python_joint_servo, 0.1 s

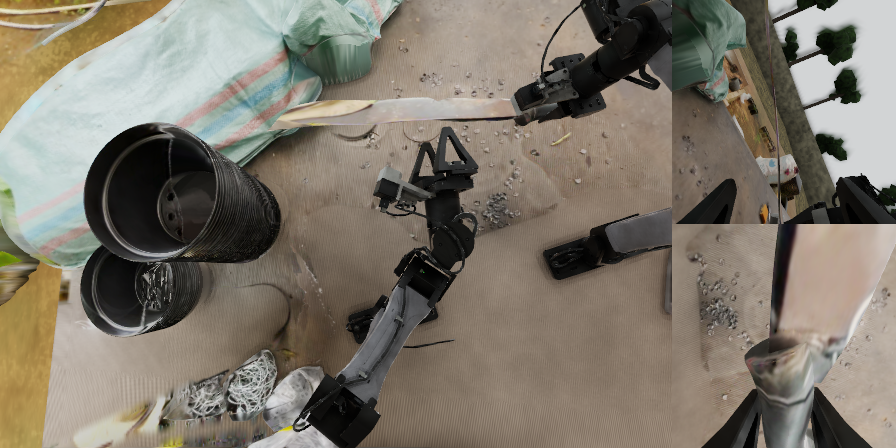R joints 0 90 89 -84 -22 -89, 286 -162 217, 6 39 -92, 100 -1 6, 37. L joints -54 50 27 28 -39 -67, 271 52 297, 97 -24 7, -15 -32 93, 77. Camera 75 188 944, 19 10 -98, -31 -94 -16
right.servo_j([-0.006, 1.577, 1.553, -1.473, -0.392, -1.559])
right.gripper.move(0.037)
left.servo_j([-0.938, 0.873, 0.474, 0.494, -0.685, -1.171])
left.gripper.move(0.077)

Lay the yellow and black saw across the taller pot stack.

right.servo_j([-0.007, 1.570, 1.554, -1.468, -0.387, -1.557])
right.gripper.move(0.000)
left.servo_j([-0.900, 0.917, 0.491, 0.506, -0.653, -1.183])
left.gripper.move(0.076)
